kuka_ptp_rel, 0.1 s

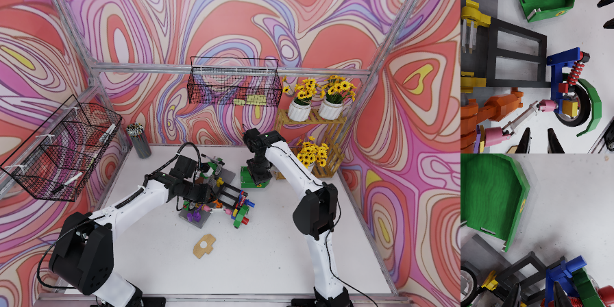R joints 27 130 133 -86 2 96, 414 -104 145, 12 3 -99, -93 -35 -12, 28. L joints -25 92 68 -34 28 -16, 329 67 143, 23 -62 -75, -37 -77 53, 14. Camera -90 15 818, 70 -1 -72, 0 -100 2

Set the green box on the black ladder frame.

R: PTP_REL {A1 -1.57, A2 2.48, A3 3.04, A4 -0.97, A5 -2.32, A6 1.55}
R: GRIP(27.7)
L: GRIP(15.5)
